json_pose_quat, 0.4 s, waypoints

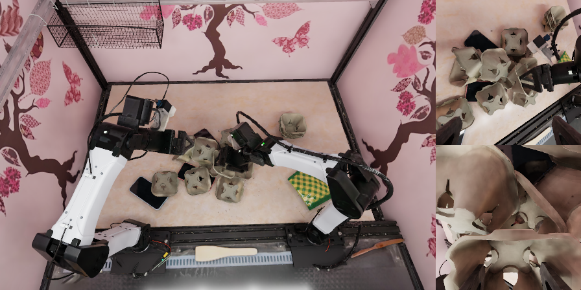R 248 11 98, 10 59 -80, -9 -79 -60, 55. L 246 154 275, 35 -51 -79, -35 -85 40, 92. Camera -126 47 917, 49 -2 -87, -4 -100 0
{"right": {"position": [0.248, 0.011, 0.098], "rotation": [0.316, -0.946, 0.058, -0.034], "gripper": 0.055}, "left": {"position": [0.246, 0.154, 0.275], "rotation": [0.243, 0.936, -0.129, 0.218], "gripper": 0.092}}

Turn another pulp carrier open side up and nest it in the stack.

{"right": {"position": [0.269, -0.043, 0.145], "rotation": [0.256, -0.965, 0.033, -0.048], "gripper": 0.068}, "left": {"position": [0.253, 0.134, 0.251], "rotation": [0.107, 0.951, -0.093, 0.274]}}
